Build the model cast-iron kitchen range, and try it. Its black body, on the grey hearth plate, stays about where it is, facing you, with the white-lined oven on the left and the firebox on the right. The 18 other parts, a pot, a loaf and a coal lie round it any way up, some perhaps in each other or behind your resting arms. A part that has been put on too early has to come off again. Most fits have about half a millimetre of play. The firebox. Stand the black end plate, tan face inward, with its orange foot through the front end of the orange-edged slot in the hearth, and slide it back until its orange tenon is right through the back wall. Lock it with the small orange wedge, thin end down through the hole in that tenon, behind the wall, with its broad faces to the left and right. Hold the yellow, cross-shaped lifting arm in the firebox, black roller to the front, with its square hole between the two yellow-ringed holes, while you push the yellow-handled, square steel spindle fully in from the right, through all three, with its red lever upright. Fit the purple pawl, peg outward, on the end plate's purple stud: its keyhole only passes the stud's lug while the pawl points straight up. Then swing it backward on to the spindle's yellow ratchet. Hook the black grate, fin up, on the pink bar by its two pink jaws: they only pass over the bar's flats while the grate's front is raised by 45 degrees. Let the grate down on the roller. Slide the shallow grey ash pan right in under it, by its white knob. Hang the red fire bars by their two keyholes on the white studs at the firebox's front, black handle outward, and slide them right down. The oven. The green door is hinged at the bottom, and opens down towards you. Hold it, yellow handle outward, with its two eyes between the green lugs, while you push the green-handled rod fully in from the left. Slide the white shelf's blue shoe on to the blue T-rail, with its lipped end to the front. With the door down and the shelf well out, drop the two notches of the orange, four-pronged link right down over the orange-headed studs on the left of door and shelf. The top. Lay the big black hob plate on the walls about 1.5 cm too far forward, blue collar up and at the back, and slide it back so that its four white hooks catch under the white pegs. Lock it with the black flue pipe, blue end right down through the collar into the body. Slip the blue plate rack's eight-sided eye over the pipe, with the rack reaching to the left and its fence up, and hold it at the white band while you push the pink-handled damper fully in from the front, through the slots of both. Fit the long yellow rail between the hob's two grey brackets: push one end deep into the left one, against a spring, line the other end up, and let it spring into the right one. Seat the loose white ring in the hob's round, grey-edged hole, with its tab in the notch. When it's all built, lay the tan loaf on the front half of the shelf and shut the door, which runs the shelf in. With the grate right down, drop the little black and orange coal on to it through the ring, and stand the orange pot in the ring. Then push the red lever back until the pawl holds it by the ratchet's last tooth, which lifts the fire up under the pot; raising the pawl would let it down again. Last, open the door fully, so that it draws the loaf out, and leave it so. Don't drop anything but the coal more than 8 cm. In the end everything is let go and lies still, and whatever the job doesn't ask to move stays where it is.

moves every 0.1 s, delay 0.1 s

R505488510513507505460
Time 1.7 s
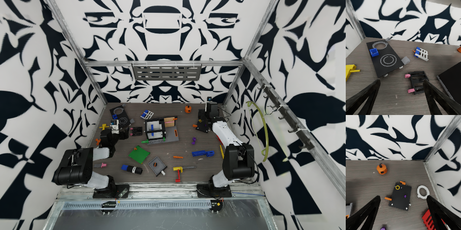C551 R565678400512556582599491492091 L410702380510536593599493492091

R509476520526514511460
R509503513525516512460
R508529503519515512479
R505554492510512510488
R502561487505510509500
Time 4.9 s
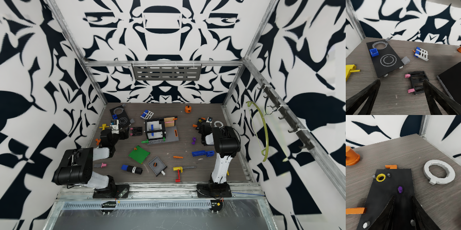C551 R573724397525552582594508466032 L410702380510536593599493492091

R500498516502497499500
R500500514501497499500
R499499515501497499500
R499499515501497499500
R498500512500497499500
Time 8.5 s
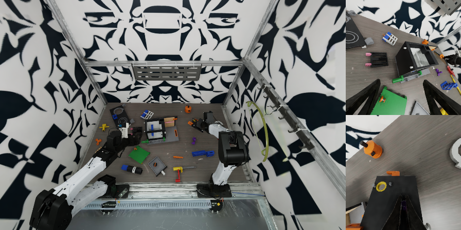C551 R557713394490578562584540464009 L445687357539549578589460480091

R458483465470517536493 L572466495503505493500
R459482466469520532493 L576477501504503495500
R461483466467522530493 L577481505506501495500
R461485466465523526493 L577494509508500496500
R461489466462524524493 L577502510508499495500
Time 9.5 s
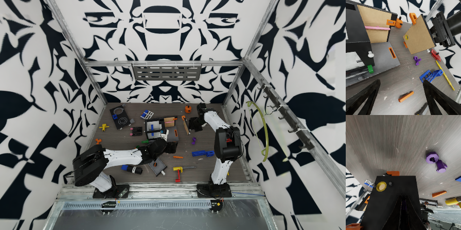C551 R531704376458589514527527407009 L501700351552552568585464462091

R465485485477514507493 L502507503501497499500
R466487487481511506493 L500500502502498499500
R468488490484509505493
R471491493488506505493
R473493496492504504493 L499502500
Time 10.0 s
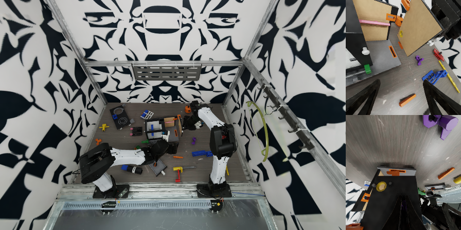C551 R519700374453588502513510401009 L502703352551552569586464463091

R478498499496502504493 L499503500
R481501501498501504493 L499503500
R487509498497501503493 L499503500
R492516492494501502493 L499502500
R494515490494501501493
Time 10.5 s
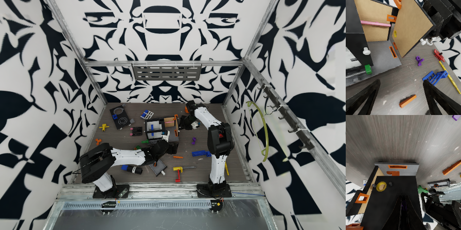C551 R514701375452588501511507401009 L502703352551551570586465463091

R494510490494500501493
R493503494496500502492
R494503494496500501492
R494503494496500501492
R494503494496500501492
R494503494496500501492
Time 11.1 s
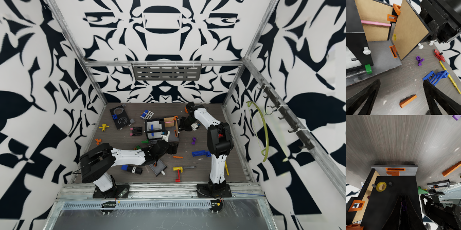C551 R514703374451587499511505401009 L502703352550551570586465464091

R496503495497500500492
R499503496
R500503497
R501503497
R501503497
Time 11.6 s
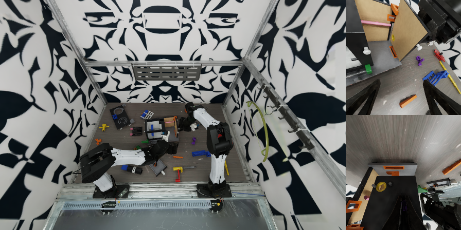C551 R512703373450587498511504401009 L502703352550551570586465464091

R501503498
R501503498
R502503498
R501503497
R501502498
R501502498
R501502498
R501502498
R502502498
R501502498
R501502498
R501502498
R501502498
R503504497497500499493
R505506496496499499493
R505505496496499499493
R505504496497499499492
R505502496
R503495501
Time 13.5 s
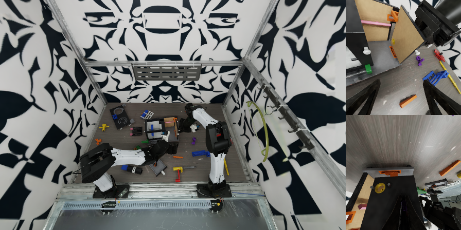C551 R513707371452588492511497401009 L502703352550551570586465464091

R502488505505500502492
R502487505505500502492
R502487504505500502492
R502488504505500502492
R501488503505499502492
R501488503504499502492
R500491504503500501492
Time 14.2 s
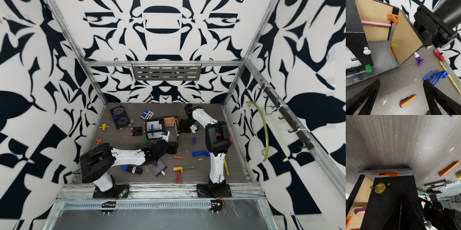C551 R513707370453588492512497401009 L502703352550551570586465464091

R500495505503500501492
R498498506503499501492
R497498506503499501492
R498498506503500501492
R498498506
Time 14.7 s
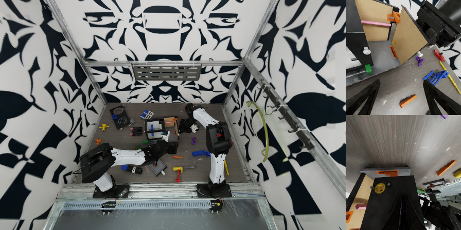C551 R514706370453588492512497401009 L502703352550551570586465464091

R498498506
R498498505
R498498503
R499498503
R499499501
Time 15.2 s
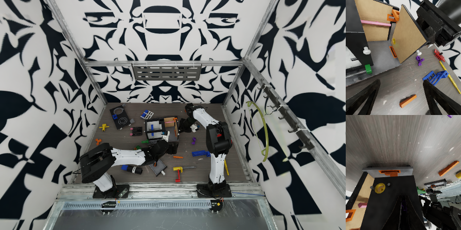C551 R513706371452588494512499401009 L502703352550551570586465464091

hold
hold
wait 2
R500499499496500500492
R499498499493499500492
R500499499493499500492
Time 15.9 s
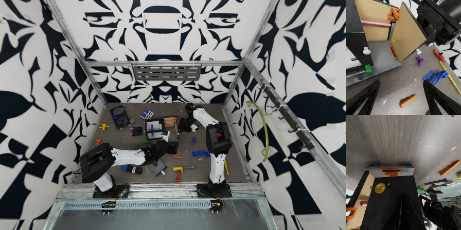C551 R513704372452587495512501401009 L502703352550551570586465463091

R501507495492500500492
R502516490491499499492
R502518490491499499492
R501517491491499499492
R501517492492499499492
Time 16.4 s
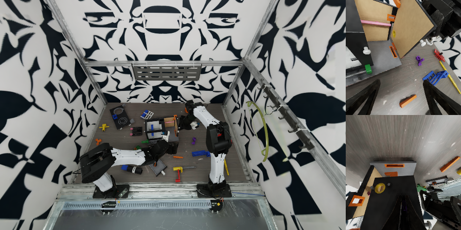C551 R513701373452587495512501401009 L502703352550551570586465464091

R501514493493499500492
R500506496497500500492
R501503498
R500501498
hold
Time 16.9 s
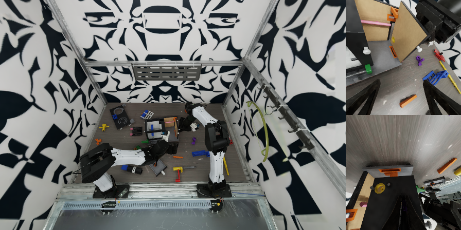C551 R513704372452587490513495401009 L502703352550551570586465464091

hold
hold
R499502499
R498503499500500500492
R498505500
R497505502
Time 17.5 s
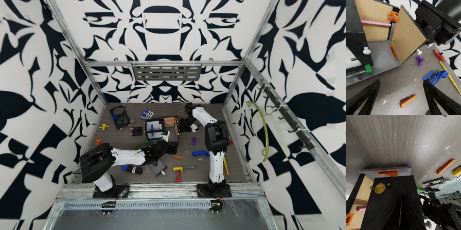C551 R513706371453587488513493401009 L502703352550551569586465464091

R497504503
R497502503
R498502503
R498502503
R498502503
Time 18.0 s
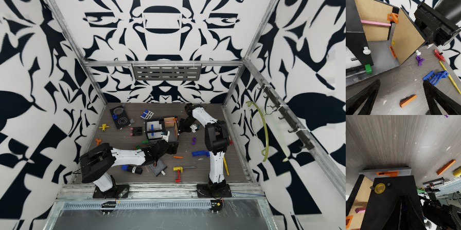C551 R513706371453587488513493401009 L502703352550551569586465464091

R498501503
R498501502
R499501502
hold
hold
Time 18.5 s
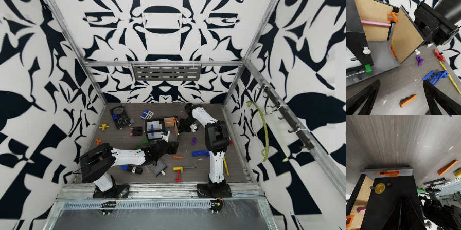C551 R513707371452587489513495401009 L502703352550551569586465464091

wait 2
R500504500
R500506500
R500508500
R500510499
R500507500
R500504500
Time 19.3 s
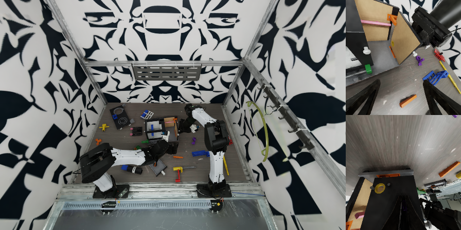C551 R513709371452587489512494401009 L502703352550551569586465464091

hold
hold
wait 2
R499501501
R498501503
R498501504
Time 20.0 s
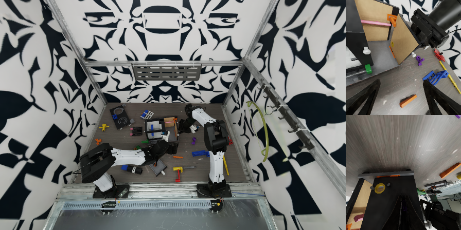C551 R513710372452587489512494401009 L502703352550551569586465464091

R497500506501501500492
R497500506
R497500506
R497500506
R497500506
R498500505
R498500503
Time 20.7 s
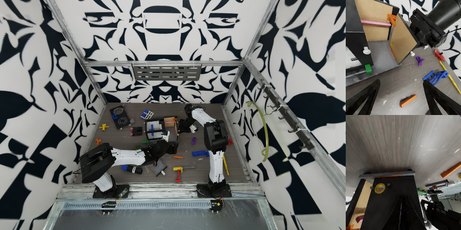C551 R513710372452587489511494401009 L502703352550551569586465464091

R498500502
R499500502
R499500502
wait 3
R499500502
R499500502
R499500502
hold
hold
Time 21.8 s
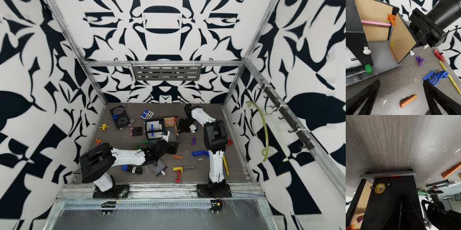C551 R513710373453587489511494401009 L502703352550551569586465464091

hold
R500500503
R500500506
R501500509501501500492
R501500510502501501493
R501500509
R501500510
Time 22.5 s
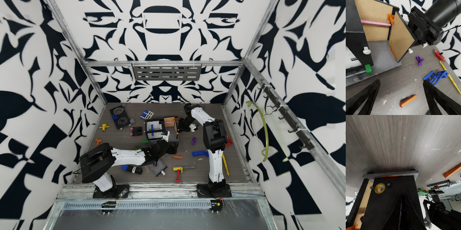C551 R512710375453588490511494401009 L502703352550551569586465464091

R501500512
R501500513
R501500513
R501500513
R501500511
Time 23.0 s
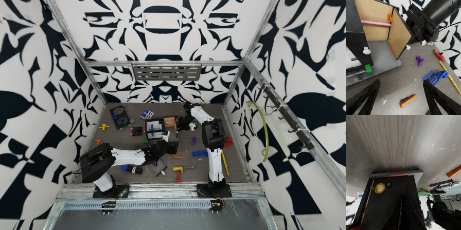C551 R512710378453588490510494401009 L502703352550551569586465464091

R501500511
R501500511
R501500511
R501500511503501501492
R500500500500500500492
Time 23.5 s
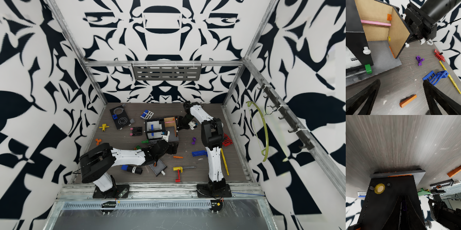C551 R512710379453588488511493401009 L502703352550551569586465464091

hold
hold
hold
R501500501
R502501501
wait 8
R501501501500500499514
R501500501500500499514
R501500501500500499512
R502500496
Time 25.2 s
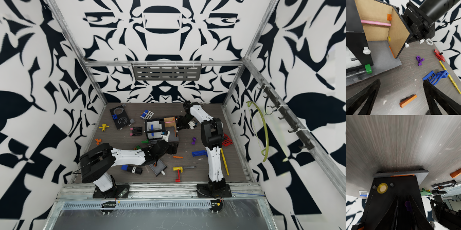C551 R511710381453588490511495401021 L502703352550551569586465464091

R502500496
R502500496
R502500496
R502500497
R502500496
R502500497
R502499497
R502499497
R502499497
R502499498
hold
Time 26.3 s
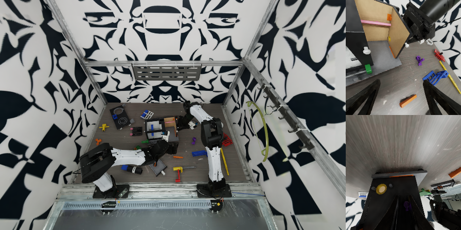C551 R512710380454588489511493401021 L502703352550551569586465464091

hold
hold
hold
hold
R508489492496499499500 L497513491497511516460
R516478484492497498500 L495526482495521532460
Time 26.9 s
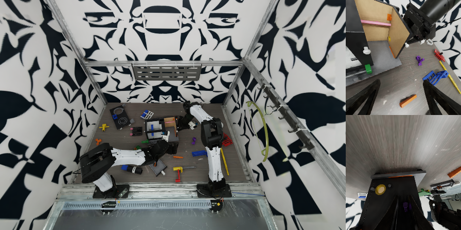C551 R512710379454588488511492401021 L502704352550552569586465463082

R522470492498495498500 L500526480494529539460
R526468503504493498500 L505521482495533539478
R534471506514485496500 L505520481494536538487
R538471506522477494500 L503520478493539537500
R548470491529469490500 L500518475491541536500
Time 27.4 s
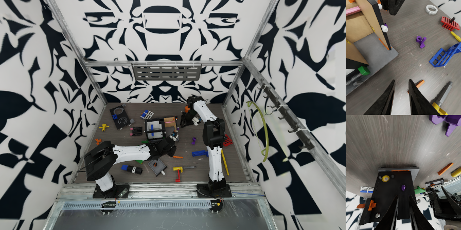C551 R519701381457590489519497402021 L505709347545574550577496437031

R556462479535465488500 L497516474490543534500
R563464467537462486500 L494512471488544532500
R566469468539460485500 L490510469487545530500
R565483468536458482500 L489507469486544526500
R563494469534457480500 L488504469485543523500
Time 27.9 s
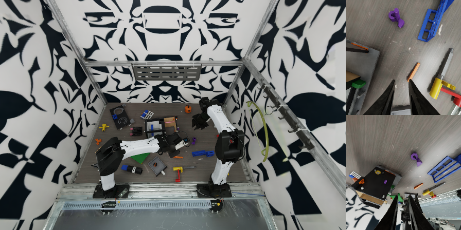C551 R541689367470595507556524421021 L509711340533591523536510407031

R559499470533457478500 L492501474486538518500
R555499471532457478500 L497498480487533513500
R548494477532458478500 L500500488490523508500
R542491482532458477500 L502504493493515505500
R534485489532461477500 L498505495494508504500
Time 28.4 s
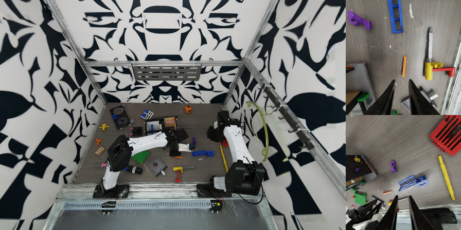C551 R564689349483594529589527463021 L512710335523597502497503400031

R528480492531463478500 L497504496495504503500
R521473499530470479500 L496502497496503502500
R515470504529474481500 L496500497497502501500
R507480504523482486500 L497500498497501501500
R503490502517489491500 L497500498497501501500
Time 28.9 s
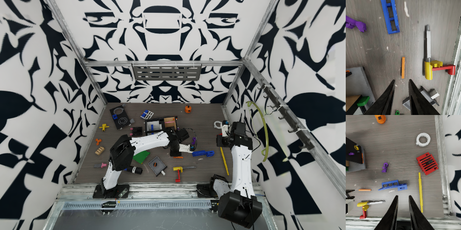C551 R575682343492584553600509500021 L512712335521598500492501400031

R501497504511493495500 L498500499
R500497507508495498500
R501495510508496499500 L499501499
R500495509507497499500
R500496509507497499500
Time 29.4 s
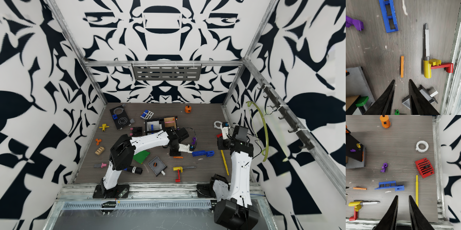C551 R576681342493581558600504507021 L511711334521598497492499400031

R500496509506498499500
R500496508506498499500
R500495506505499499500
R500496503503499500500
R500498501
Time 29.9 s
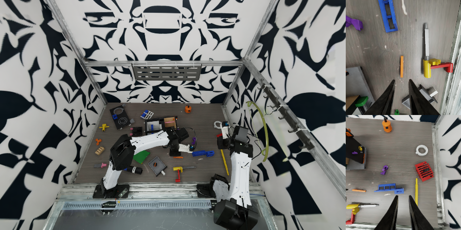C551 R576680344492578562600503509021 L511711334521598497491499400031

hold
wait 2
L507510502502499498500
L512519504503498497500
L511518503502498497500
L507524500
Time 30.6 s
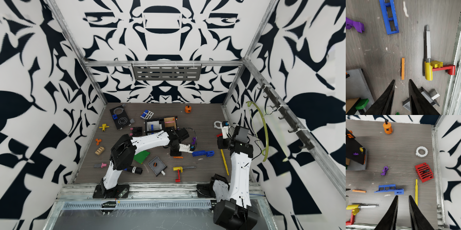C551 R576680344492577563600503509021 L513713335522597498492500400031

L503524497500498500500
L502524496
L501519496
L501516496500499501500
L501514496
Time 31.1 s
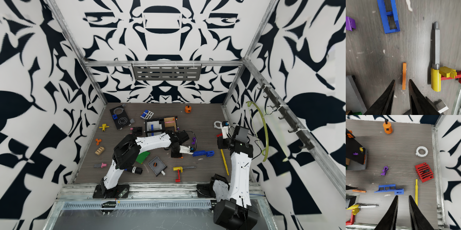C551 R576680344492578562600503509021 L514720336522597498493500400031

L501515495
L500516494499499502500
L499516493
L499516493
L500513493
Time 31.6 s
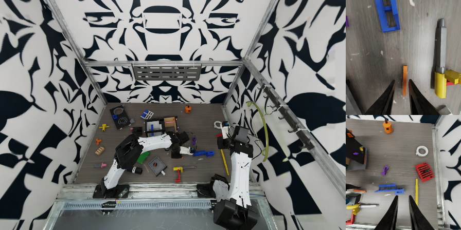C551 R576680344492578562600503509021 L514724336522598498493499400031

L500510493
L500509493
L499508493
L498508493
L498507493
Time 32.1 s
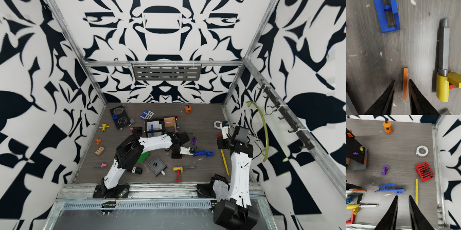C551 R576680344492578562600503509021 L515725336522598498493499400031

L498507493
L499506494
L499503497
hold
hold
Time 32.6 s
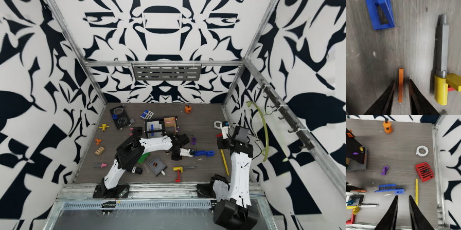C551 R576680344492578562600503509021 L514727334521598497493498400031

hold
L499500501501500501469
L499500501500500501469
L499500501500500501488
L500500501500500501493
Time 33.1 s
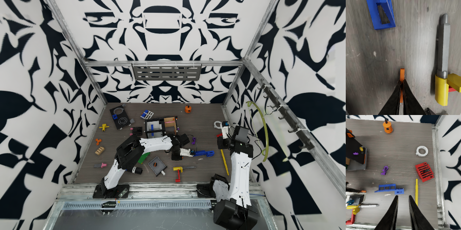C551 R576680344492578562600503509021 L514727334521598497493499400007

L500500500500500501493
L500500501500500500493
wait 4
R501500500500500500509 L492489493495497503493
R501500500500500500509 L484478485489494506493
R500500500500500500505 L471465483482484507493
L462455484476476505493
L450446488473467503493
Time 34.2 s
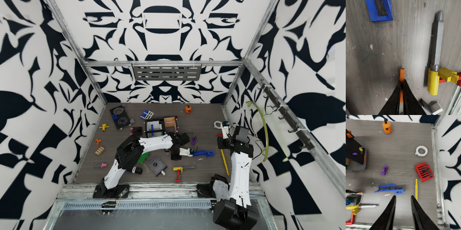C551 R576680344492578562600503509029 L510724331515598490501490401007

L446435492472461501493
L449431489472459499493
L450436481470459499493
R485494512505496503500 L454444475467459500493
R471488523509491507500 L457447473466459500493
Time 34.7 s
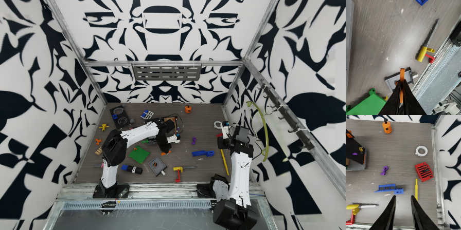C551 R576680344492578562600503509029 L491705334523593471546463419007

R448490528511481509500 L463447474466459499493
R433494528512474510500 L467446475467460498493
R420496522513468510500 L472447477467460497493
R415499515513465509500 L475449479466460496493
R414496509514464509500 L479452482466460495493
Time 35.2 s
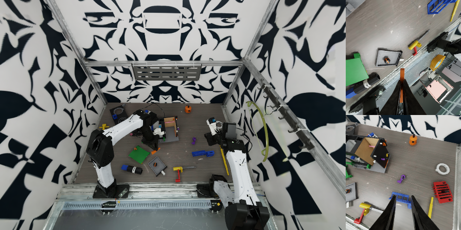C551 R553678352465569564591508541029 L477691332542580457576443469007

R413491506516464509500 L481454486466460495493
R414485502519464510500 L484458492466461494493
R414481499522464510500 L486460497466461494493
R415478497524465511500 L487466505467461493493
R415475496526466512500 L487470510468462493493
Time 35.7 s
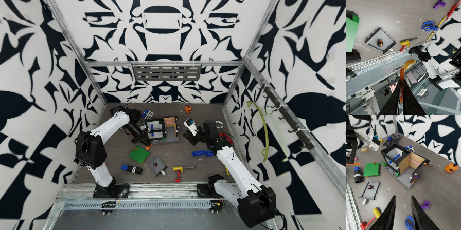C551 R518675352431554548560505580030 L468680334566562458575441530007

R417480497525470512500 L487478518469463493493
R419484498523474512500 L486484524470463493493
R427498500516480510500 L485495530471465493493
R435508502510485507500 L484506537473466493493
R449511503506490504500 L486517538475470493493
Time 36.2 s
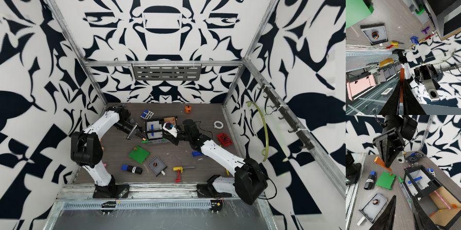C551 R486675350412539528527493596030 L460678345584549475548457577007

R458510502504493503500 L488524537477473494493
R475501502504496503500 L495523527482479495493
R486496503504499503500 L500519519486484495493
R494492504504500503500 L507513509490489495493
R495492503503501503500 L510509504492492494493
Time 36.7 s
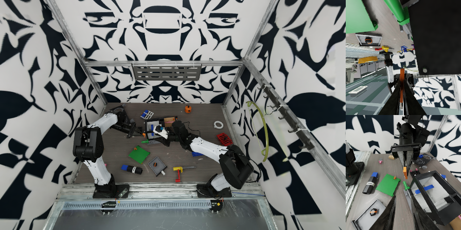C551 R474681350410538520518492598030 L456690356589544488524477594007

R496494502503501502500 L513504496494496495493
R496495502 L514500491495499495493
R497497502 L512496490496500495493
R498498501 L508493492497499495493
L505491494497499495493
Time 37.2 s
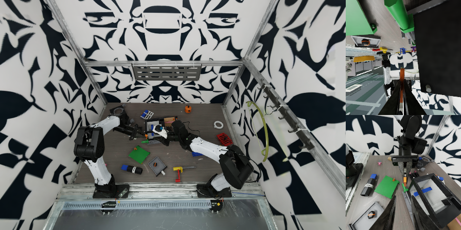C551 R473679350409536521519490598030 L458695356589544489520482596007

L504490494498499495493
L504489494498499495493
L504489494498499495493
L504490494499499495493
L503491496500500496493
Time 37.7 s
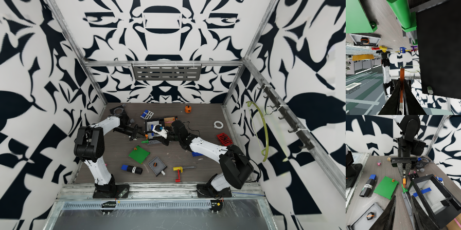C551 R473679351409536522519489598030 L459694355590542489519484597007

L502492498
L501494499
L500497499
hold
hold
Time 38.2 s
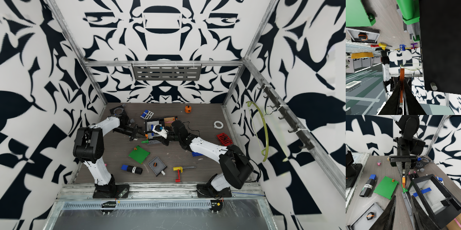C551 R473679351409536522519489598030 L460692354592539489518483597007

hold
hold
hold
hold
R494503502
